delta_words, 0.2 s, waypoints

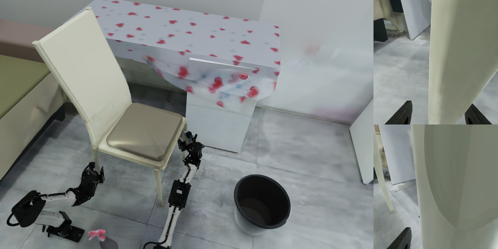R 29 1218 1033, -56 -4 83, 83 -2 56, 59. L -468 1286 817, -6 22 97, 100 4 5, 59. Camera 1453, 4 73 68, 100 -5 0

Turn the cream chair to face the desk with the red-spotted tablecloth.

R right 15 up 1 near 21 tipaway 0 open 35 L right 5 up 29 away 4 tipaway 6 cw 1 open 20
